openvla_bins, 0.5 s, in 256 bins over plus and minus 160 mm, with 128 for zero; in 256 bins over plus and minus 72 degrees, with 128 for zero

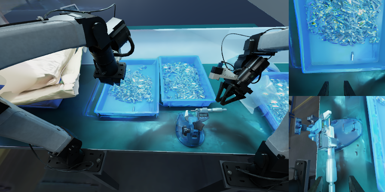R 301 19 535, -60 76 27, 6 -29 95, 37. L -111 -51 535, 5 44 90, 100 5 -8, 23. Camera 542, -4 -65 -76

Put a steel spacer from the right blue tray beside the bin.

96 84 159 123 187 146 66 128 128 128 128 128 128 66
